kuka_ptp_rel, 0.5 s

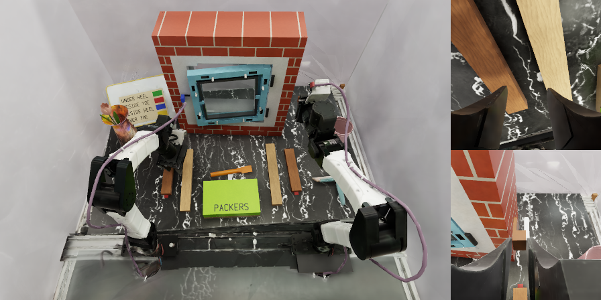R joints 11 72 53 11 11 1, 420 -252 285, 99 0 -14, 1 -100 2, 19. L joints -11 96 65 -49 7 5, 287 231 64, 14 -16 -98, -29 -95 11, 47. Camera -179 -1 964, 52 3 -85, -1 -100 -4

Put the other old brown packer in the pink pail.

R: PTP_REL {A1 -11.67, A2 0.86, A3 -4.56, A4 2.30, A5 -11.74, A6 -1.45}
R: GRIP(0.0)
L: PTP_REL {A1 -2.27, A2 -2.59, A3 -2.61, A4 4.28, A5 4.15, A6 5.10}
L: GRIP(46.5)
